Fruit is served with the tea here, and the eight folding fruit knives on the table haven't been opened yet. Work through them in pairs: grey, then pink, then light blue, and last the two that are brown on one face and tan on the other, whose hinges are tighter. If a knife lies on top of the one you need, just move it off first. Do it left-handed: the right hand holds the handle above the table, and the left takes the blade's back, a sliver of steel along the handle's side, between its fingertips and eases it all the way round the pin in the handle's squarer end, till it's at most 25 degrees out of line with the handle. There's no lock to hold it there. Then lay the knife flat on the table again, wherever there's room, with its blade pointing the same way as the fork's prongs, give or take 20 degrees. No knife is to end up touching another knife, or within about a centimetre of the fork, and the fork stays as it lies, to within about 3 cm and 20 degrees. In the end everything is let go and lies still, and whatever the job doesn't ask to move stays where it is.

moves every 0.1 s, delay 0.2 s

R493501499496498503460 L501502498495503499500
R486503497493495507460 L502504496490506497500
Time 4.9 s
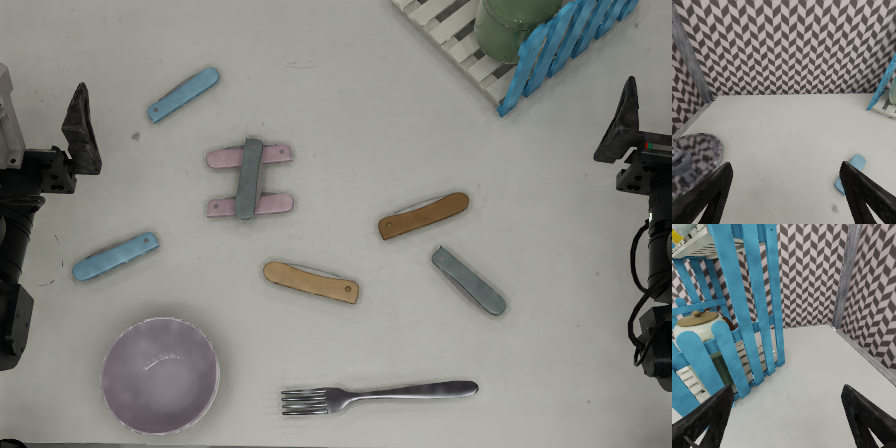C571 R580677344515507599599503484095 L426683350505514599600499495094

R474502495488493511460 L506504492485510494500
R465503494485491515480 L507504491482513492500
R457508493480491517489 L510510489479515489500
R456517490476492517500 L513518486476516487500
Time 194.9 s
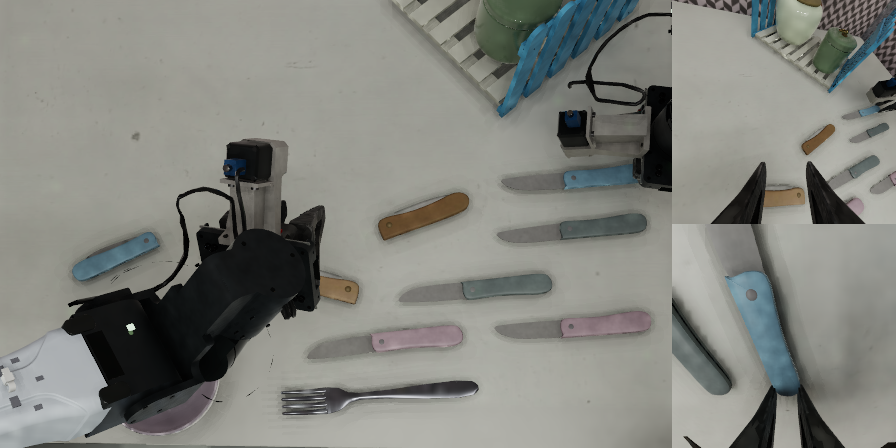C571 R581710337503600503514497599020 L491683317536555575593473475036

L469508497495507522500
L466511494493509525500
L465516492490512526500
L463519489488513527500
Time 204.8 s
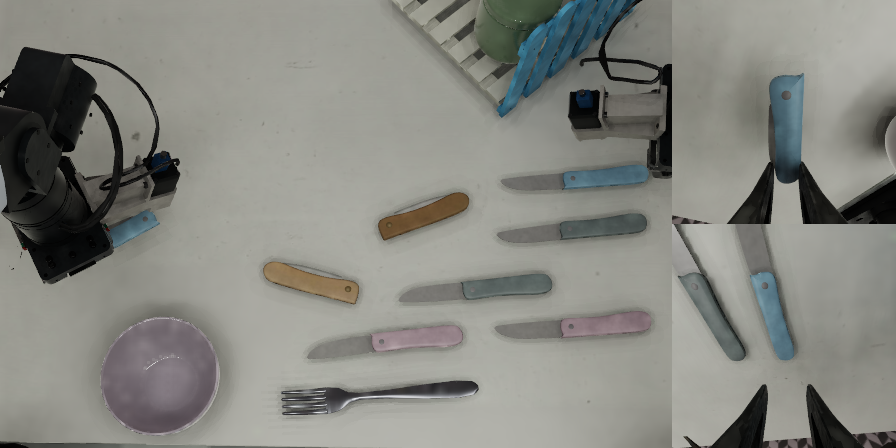C571 R581700337503600503514497599035 L439699312500600500552500414022

L541488511500470500490
L543490512500469499490
L544492512501469499490
L545494512501469499490
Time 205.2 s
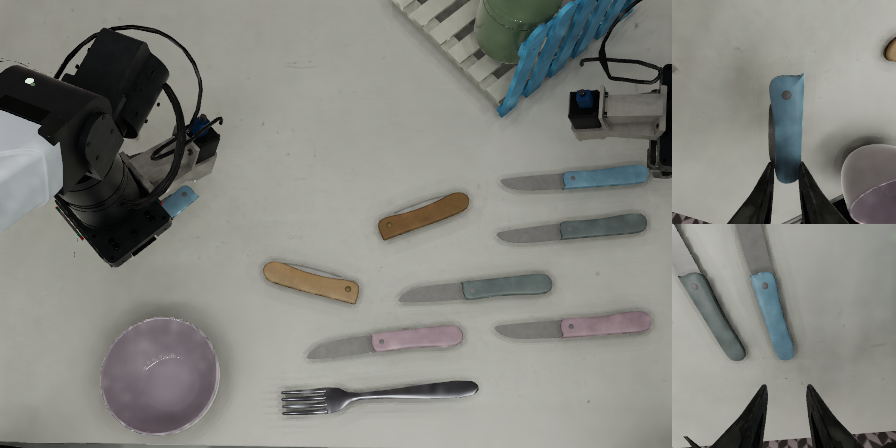C571 R581700337503600503514497599035 L451697316499600499570500429022

L532494508501477499490
L532496509501477499490
L534497510500476499490
L543501512501474499490
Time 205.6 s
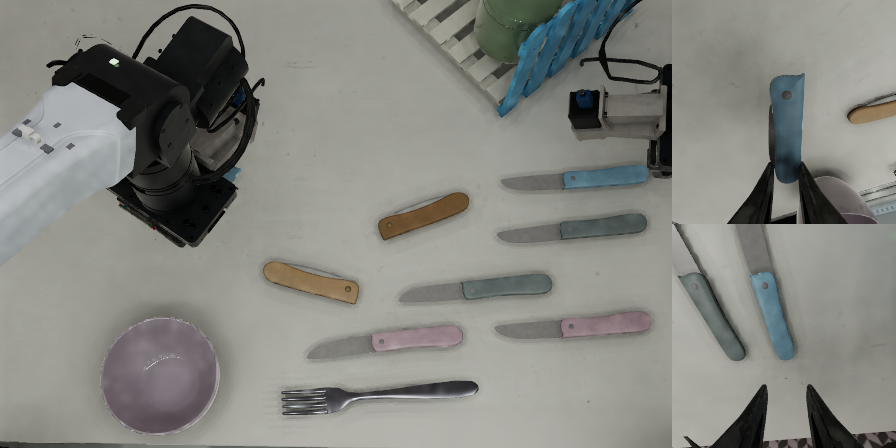C571 R581700337503600503514497599035 L462697318499600500585501447022

L545504512501473499490
L541507510501471499490
L537508511501471498490
L527504508501478498490
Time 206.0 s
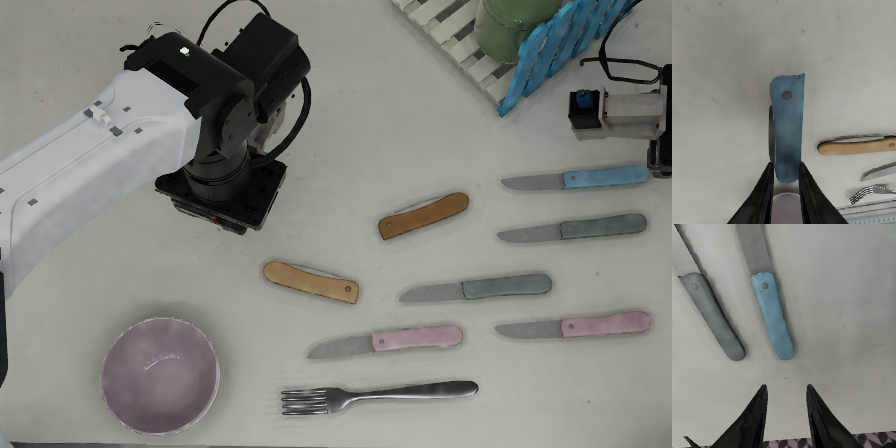C571 R581700337503600503514497599035 L475700321498600499595502468022

L521504507501482498490
L519503506502484498490
L516507506502488498490
L513510504502493498490
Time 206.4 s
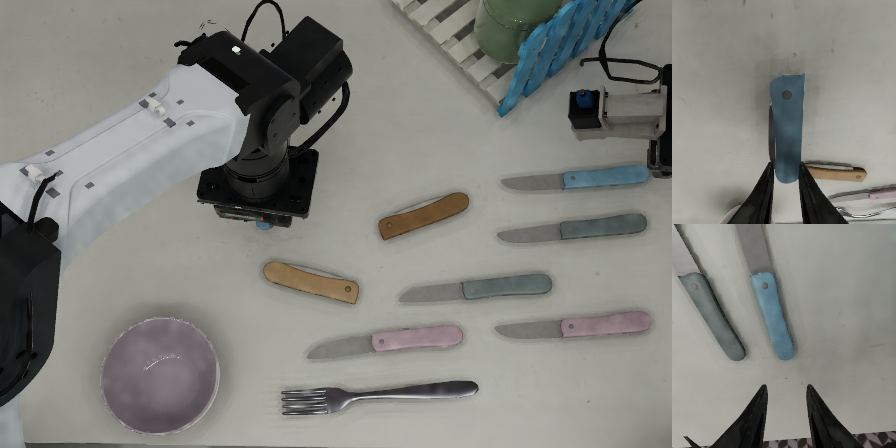C571 R581700337503600503514497599035 L481703323498600498599502488022

L510510503502496498490
L507509502
L505508499
L504509499
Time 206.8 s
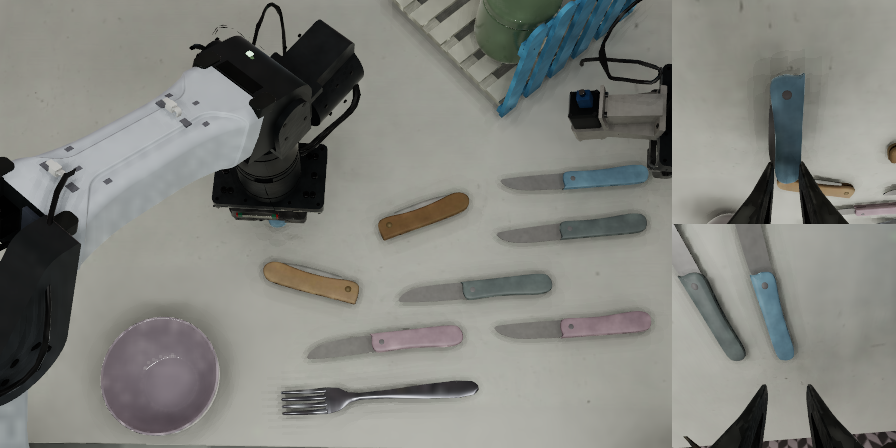C571 R581700337503600503514497599035 L483706324500600500600500495022

L504510498
L504510498
L504509498
L504507498
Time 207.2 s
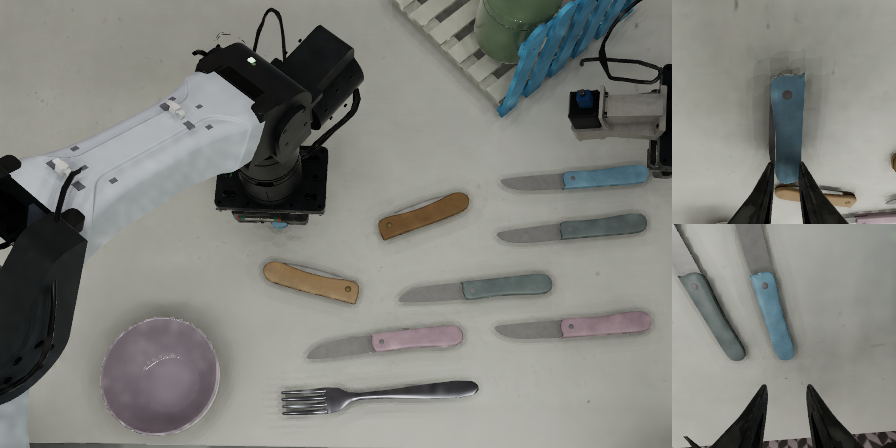C571 R581700337503600503514497599035 L483708324500600500600500495022

L504505498
L503503497
L503502497
L503502497
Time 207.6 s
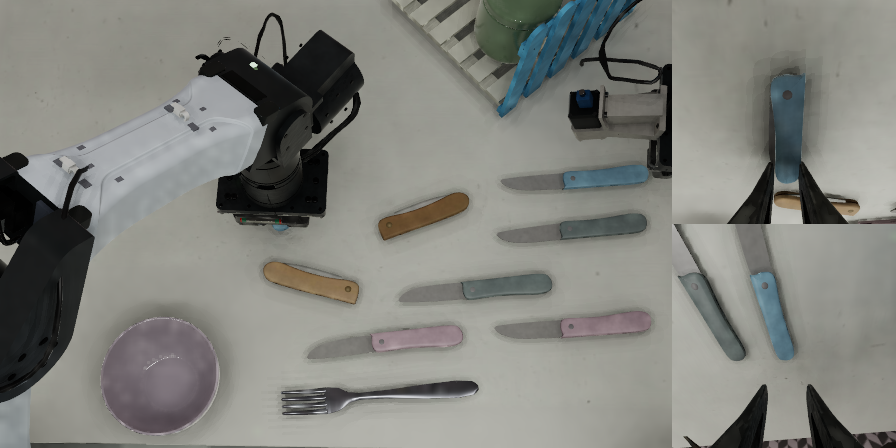C571 R581700337503600503514497599035 L484709324500600501600500495022

L503502497
L503502497
L503502497
L503502497
L503502497
L502501498
hold
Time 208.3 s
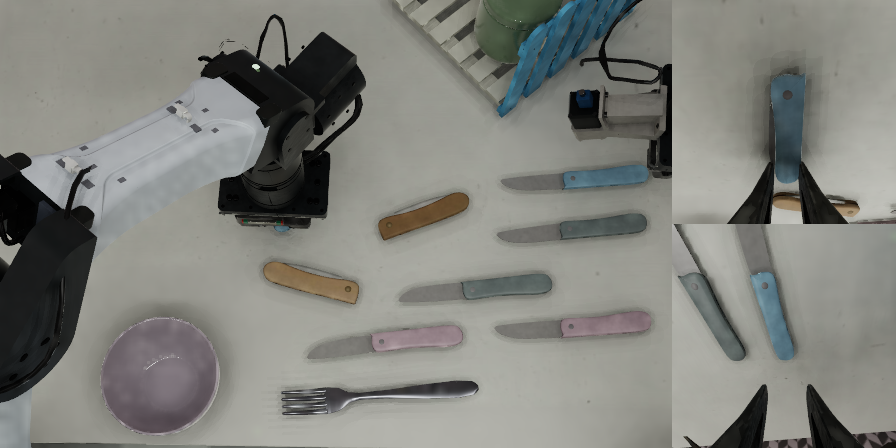C571 R581700337503600503514497599035 L484710324500600500600500495022

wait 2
L500499500500500500515
L500499500500500500515
R489496498500505501500 L500498500500500500513
R478493496500511501500 L500498500
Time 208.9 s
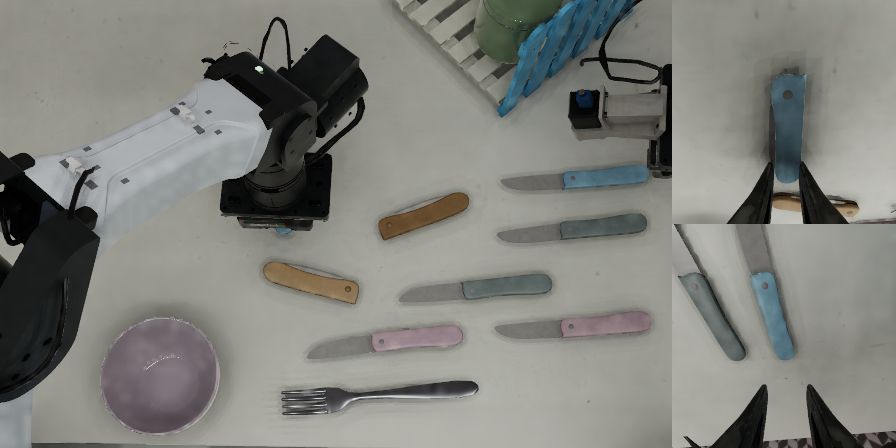C571 R581700337503600503514497599035 L484710324500600500600500495035

R466490494500516502500 L500493500
R455489491499519502500 L500489500
R456490490498520502500 L500486500
R457493488497521502500 L501477501
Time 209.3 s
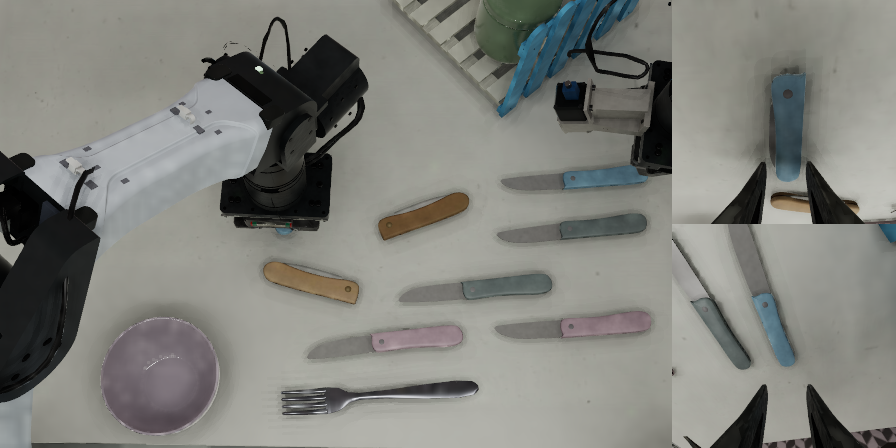C571 R574697337502600504523495597035 L484710323500600500600500495036

R458494488497522501500 L502468503
R455495487497522501500 L503461503
R468496490498518501500 L502467502
R469498490498518501500 L499474501502498496500
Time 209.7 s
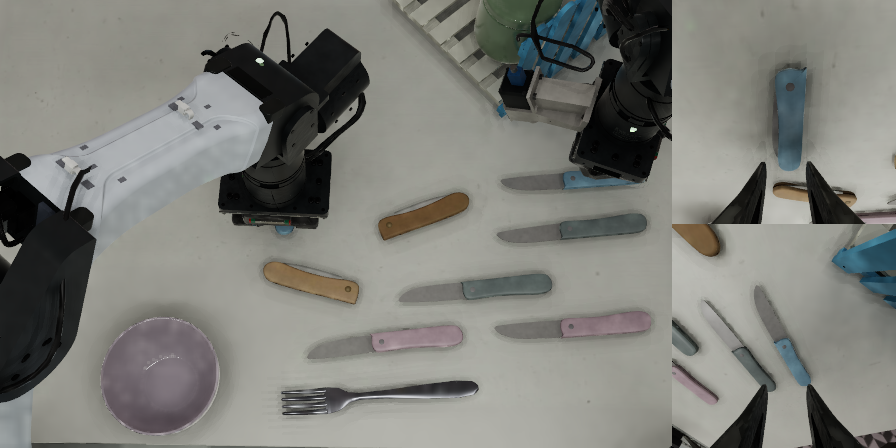C571 R560695334501600503538497592035 L484706324499600499600501495036

R467499490497518500500 L496480501503495494500
R458498489498519500500 L495481503505493491500
R467500492498514500500 L496483504505494492500
R469506490496515499500 L495484509506492490500
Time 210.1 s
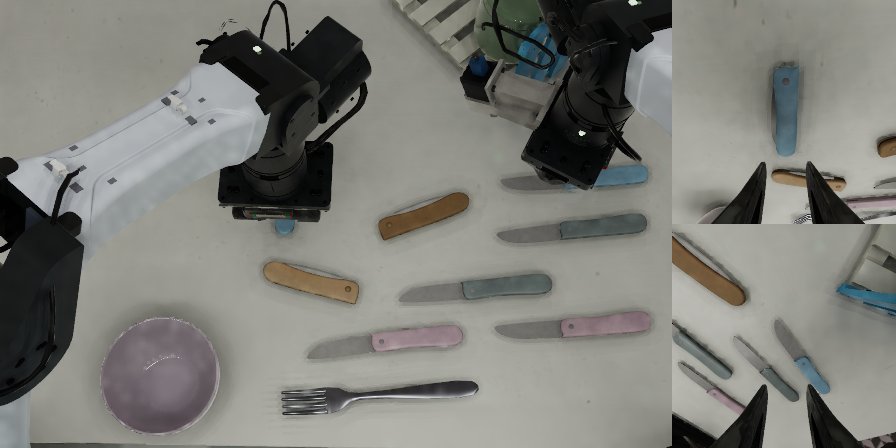C571 R548692333500600504551497586035 L484703322501600498600499496036

R468509490495517499500 L495485513508489488500
R460509490495518498500 L492486513508487486500
R468511491496514498500 L495485512508490488500
R469512490495515498500 L497484515509490487500
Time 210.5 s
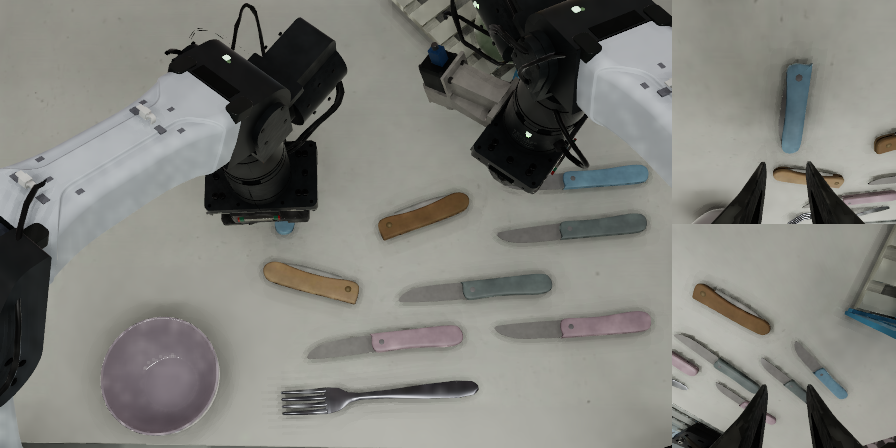C571 R535691331498600504562498579035 L481703323509600501599491507036

R469513490495517498500 L497484516509490486500
R460513491496518498500 L493485516509488485500
R468513490496513498500 L495484515509491488500
R468514490496515497500 L496483517510491488500
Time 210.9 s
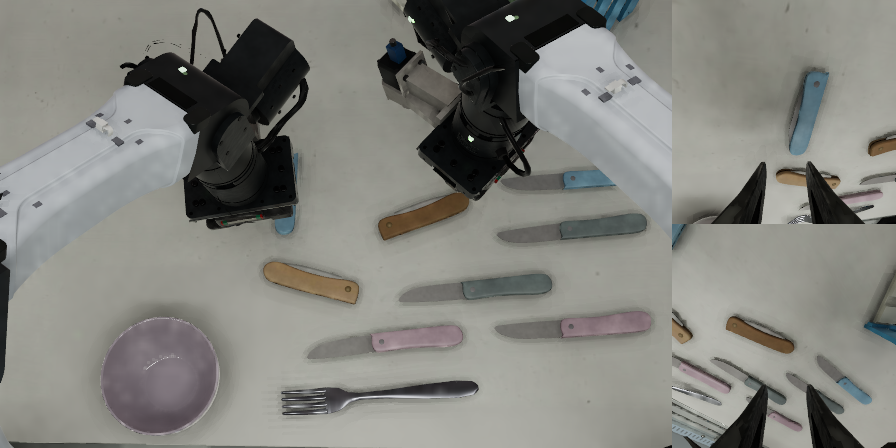C571 R526691329498600504570499571035 L479703324516599505597483515036

R468515491496517497500 L497483518510490486500
R460517491496518497500 L493483518510489485500
R470517490496513497500 L494483517509491487500
R471518490496515496500 L495482518511491487500
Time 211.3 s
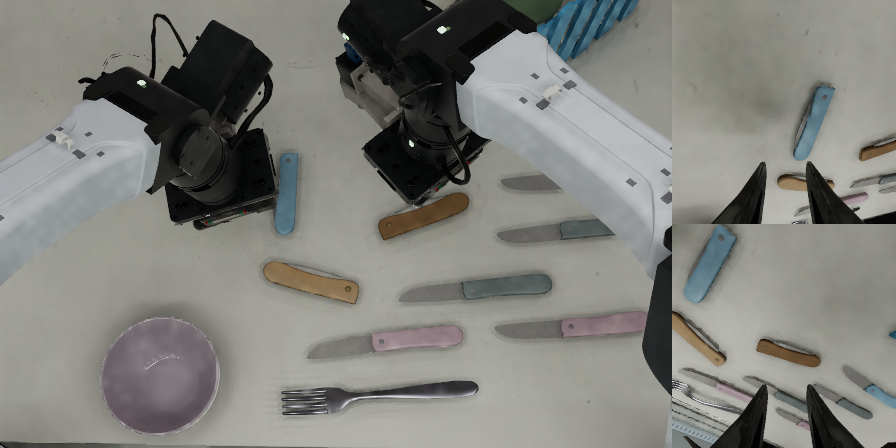C571 R515692328497600503578500563035 L476703326524596511594474523036

R470519490496517496500 L495482518511491486500
R460520491497519496500 L491482519512489485500
R470520490497514496500 L494482519511492487500
R472523489497516496500 L495481520512492486500
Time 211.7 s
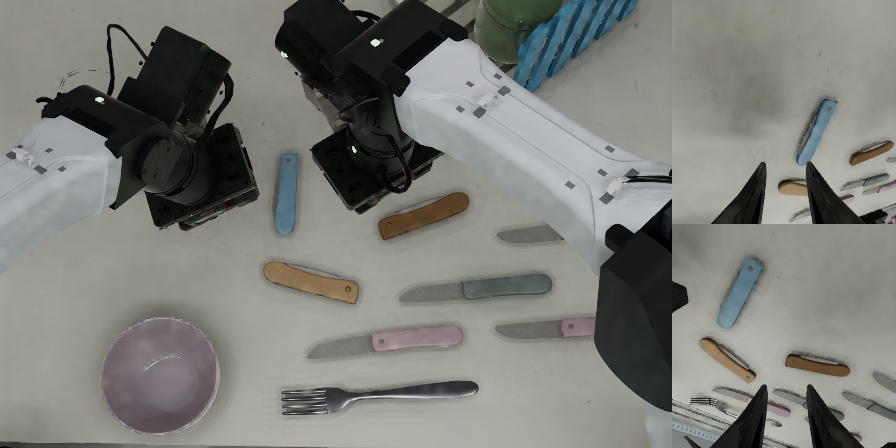C571 R504693326497600502585502552035 L472702328532593518588464531036

R474524490497518495500 L495480521513492485500
R469526492497519496500 L492481520513491485500
R475525491497515495500 L495480520512493488500
R482525491497514495500 L495478522514492486500
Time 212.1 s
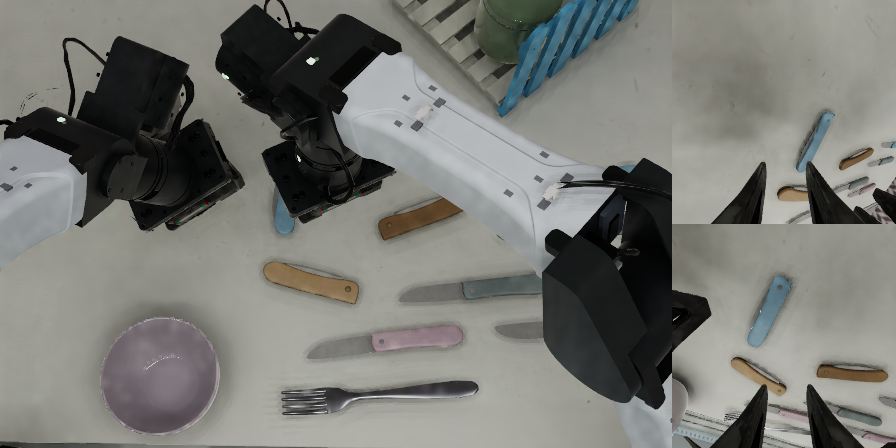C571 R493696324496600501592503540035 L469703330539588526581454537036

R487523493497514495500 L493478522515491485500
R487523494498513495500 L490479521515490484500
R491522493498509495500 L492477522515491484500
R496520493498505495500 L495475523516493485500
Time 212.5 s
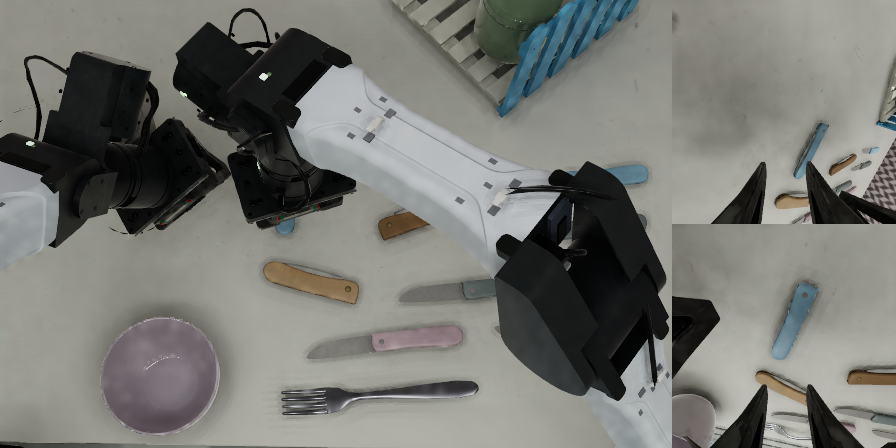C571 R487699323496600500596503529035 L466703332545583534572444541036

R500518494498503495500 L496475522516494486500
R501517496499502495500 L496474521516494487500
R501517496499502495500 L497475519514496490500
R501517496499501495500 L496475519515495489500
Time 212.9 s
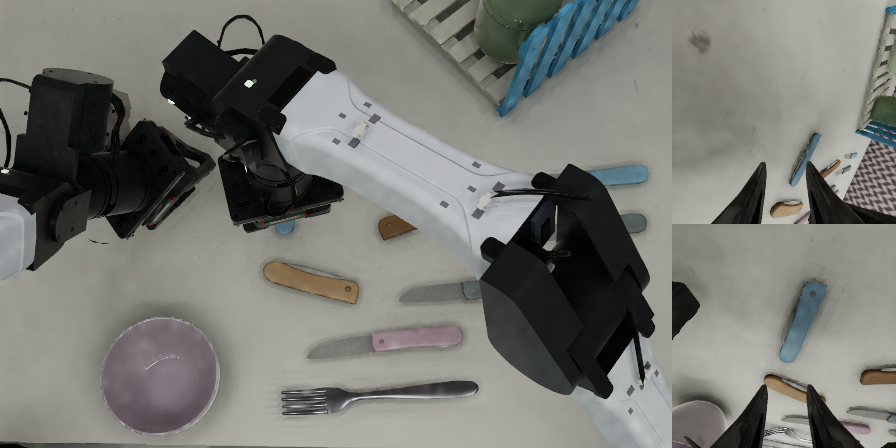C571 R486700322497600500597503525035 L463702335551574543561433543036

R501517496499501495500 L496475519516495489500
R501517496499501495500 L496476516514495490500
R501517496499501495500 L498475516513497493500
R501517496499501495500 L500473516512499495500
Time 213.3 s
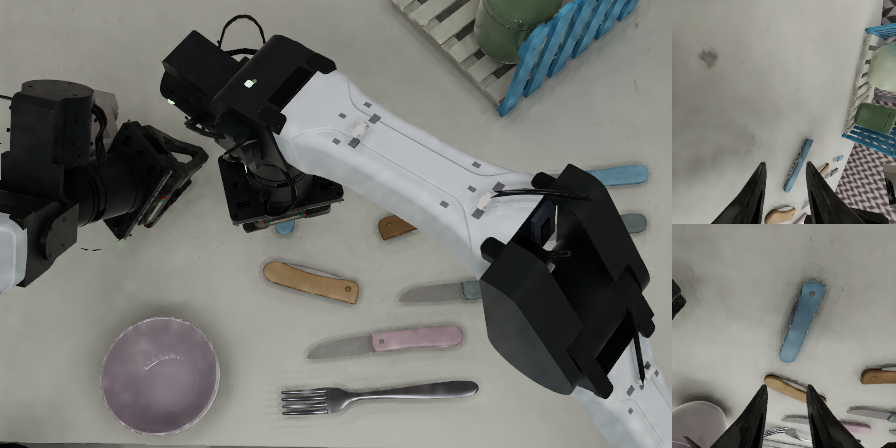C571 R486700322497600500597503525035 L462703336553569549554428543036

R501517496499501495500 L500475514511500496500
R501517496499500495500 L499478511510500497500
R501515497499500496500 L499479511509499497500
R501512498500500496500 L499480510509499497500
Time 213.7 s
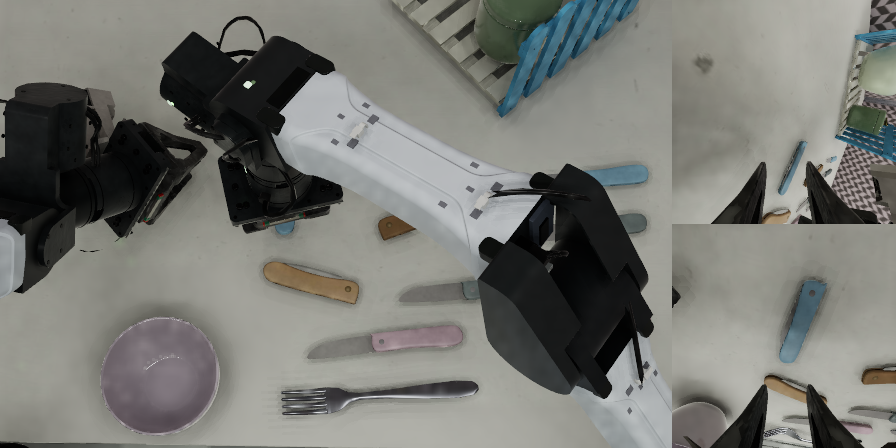C571 R486701322497600499597503524035 L462701338555566551552425541036

R501511498500500497500 L498480510509499498500
R501511498500500497500 L498481509509500498500
R501511498500500497500 L498480509508500498500
R501511498500500497500 L498481509508500498500
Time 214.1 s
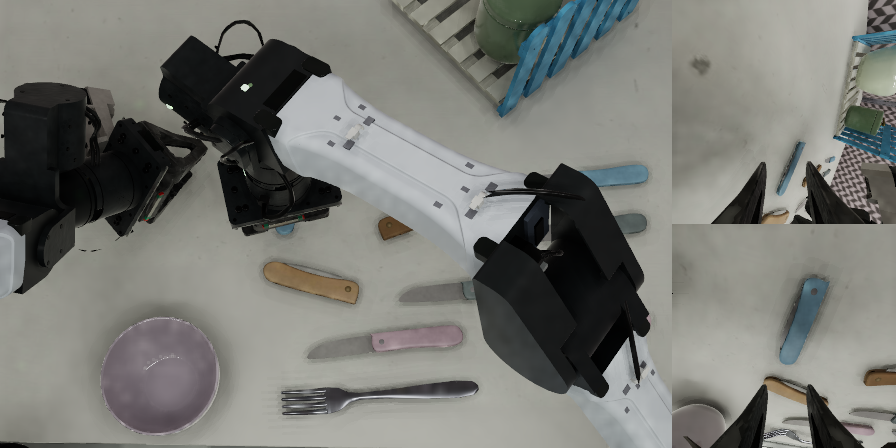C571 R486701322498600499597503524035 L462701338555566552552425541036

R501511498500500497500 L498481509508500498500
R502510499500500497500 L498481509508500498500
R502509499500500497500 L498481509508500498500
R503507500 L498481509508500498500
R502504501 L499483509508500499500
R502503500 L500488506506500499500
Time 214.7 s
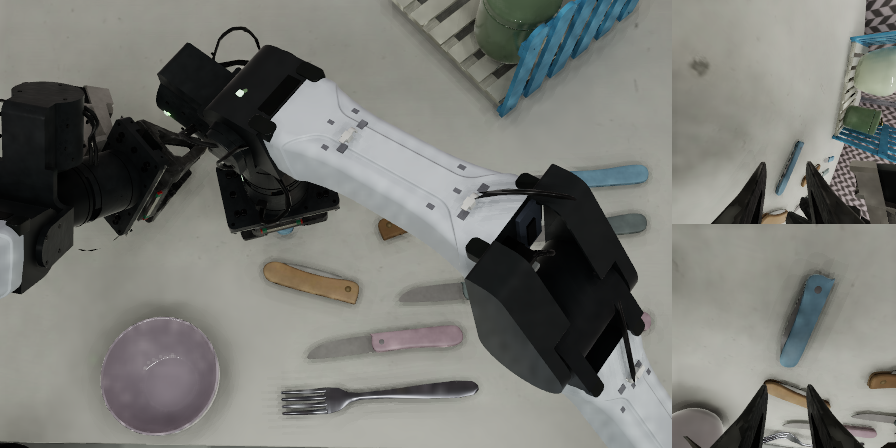C571 R486703321499600498597501524035 L462699339555564553550423540036

R502503500 L501494504504501500500
R502503500 L500497502
R502503500 L500498501
R502503500
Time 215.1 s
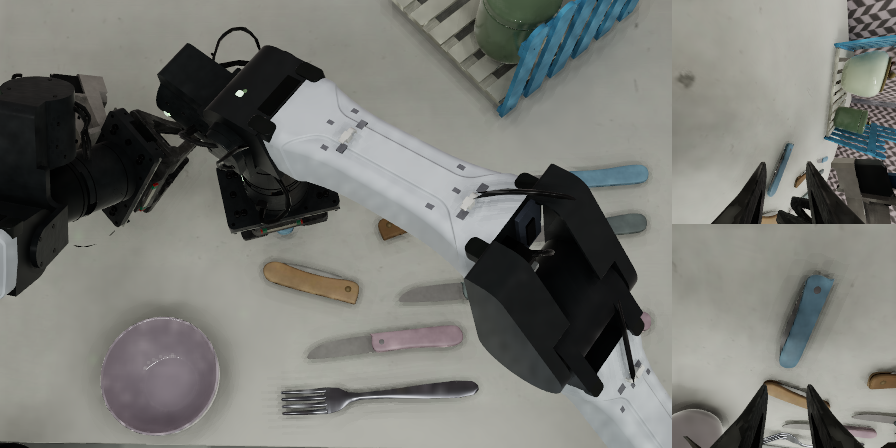C571 R486703321499600498597501524035 L462696340556561556550421537036

R502503500
R501502500
hold
hold
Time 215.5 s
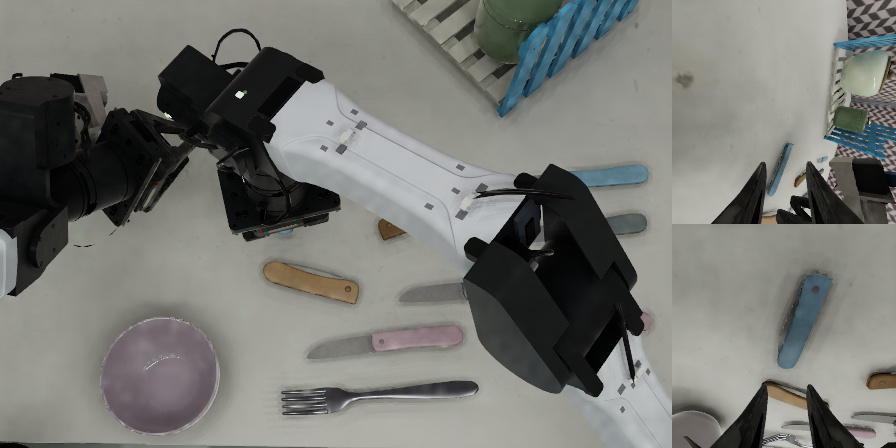C571 R486703321500600499597500524035 L462696340556561556550421536036

hold
hold
hold
hold
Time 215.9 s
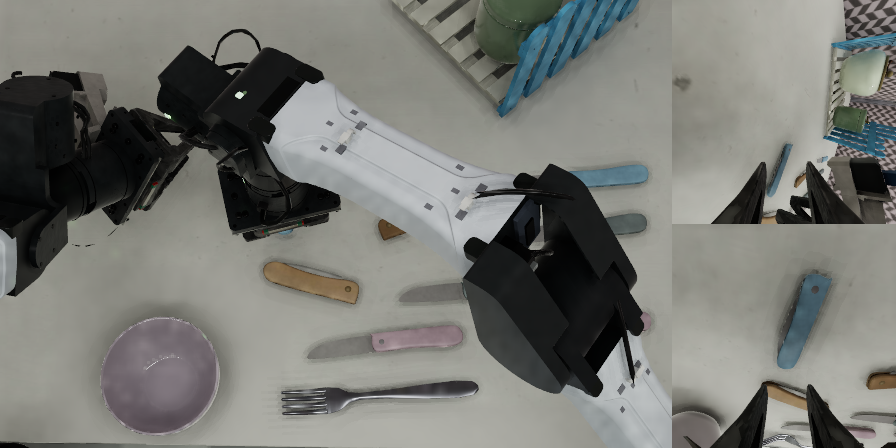C571 R486704321500600499597500524035 L462696340556561556550421535036

R500506501500501500500
R500510501
R500512501499502500500
R499512501
R498510502
R499509501
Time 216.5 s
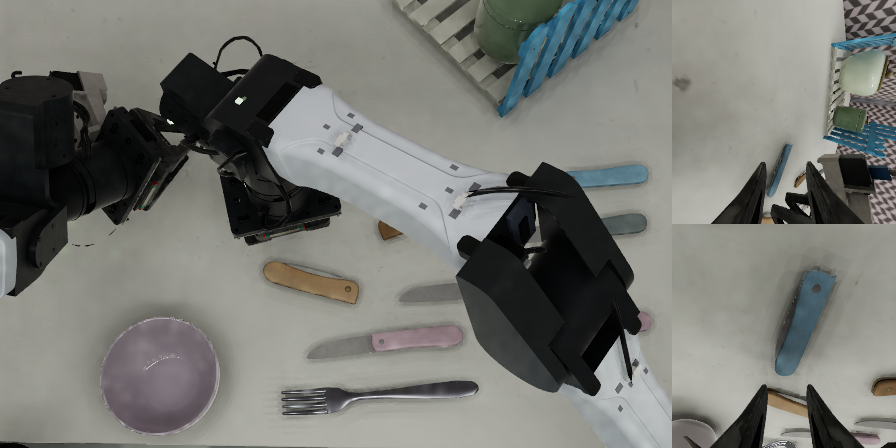C571 R487707321501600498597499523035 L462696340556561556550421535036

R499506501
R499506501
R499506501
R499505501
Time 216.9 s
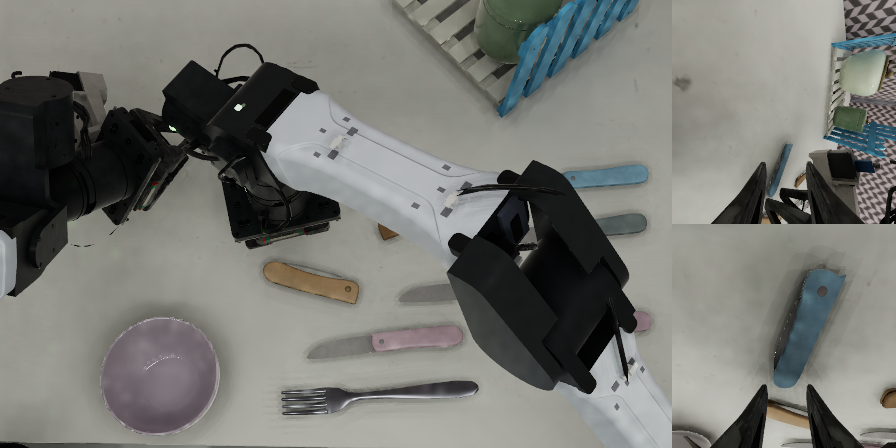C571 R486710321501600498597499523035 L462696340556561556550421535036

R500503501
hold
hold
hold
